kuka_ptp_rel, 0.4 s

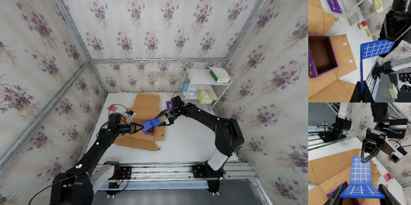R joints 28 104 78 -35 -73 -99, 262 23 208, -33 91 -25, 68 42 60, 54. L joints -6 64 36 -19 61 -18, 238 133 175, 25 -90 -36, -41 -43 81, 3. Camera -56 59 788, 64 -1 -77, -2 -100 1

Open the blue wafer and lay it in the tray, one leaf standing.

R: PTP_REL {A1 -0.10, A2 0.17, A3 0.43, A4 -0.94, A5 0.00, A6 -0.42}
R: GRIP(43.3)
L: PTP_REL {A1 -0.02, A2 -0.01, A3 0.03, A4 0.01, A5 0.00, A6 -0.07}
L: GRIP(0.0)
